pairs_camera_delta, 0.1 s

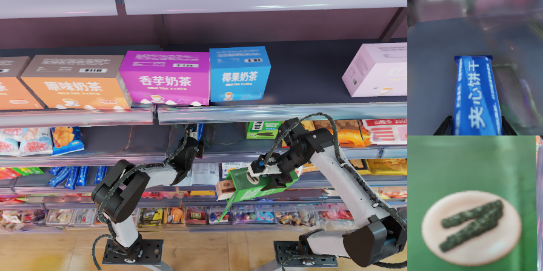R 186 143 758, -58 55 60, -25 -82 51, 70. L -34 13 985, 21 -51 83, 98 18 -13, 46. Camera 837, -2 -57 -82

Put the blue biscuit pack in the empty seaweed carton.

R: position x=+0 y=+0 z=+0 rotation rx=+0.0 ry=-0.1 rz=+0.0 grip=-1 | L: position x=+0 y=-1 z=-3 rotation rx=+0.1 ry=+0.0 rz=-0.1 grip=-2
